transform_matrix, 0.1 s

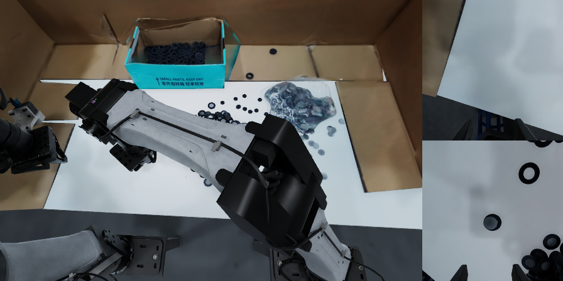R 229 188 77, 7 13 -99, 79 -62 -3, 43. L 191 384 116, -1 0 -100, 40 -91 0, 38. Camera 56 6 567, 41 4 -91, 4 -100 -2
right matrix: 0.613 0.787 0.066 0.229 0.777 -0.616 0.131 0.188 0.143 -0.029 -0.989 0.077; gripper: 0.043
left matrix: 0.914 0.405 -0.012 0.191 0.405 -0.914 -0.005 0.384 -0.013 -0.001 -1.000 0.116; gripper: 0.038

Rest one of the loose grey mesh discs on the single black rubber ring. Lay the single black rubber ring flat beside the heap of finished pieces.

right matrix: 0.611 0.788 0.079 0.231 0.774 -0.615 0.152 0.191 0.168 -0.032 -0.985 0.089; gripper: 0.044
left matrix: 0.915 0.404 -0.013 0.191 0.404 -0.915 -0.003 0.384 -0.013 -0.002 -1.000 0.116; gripper: 0.039
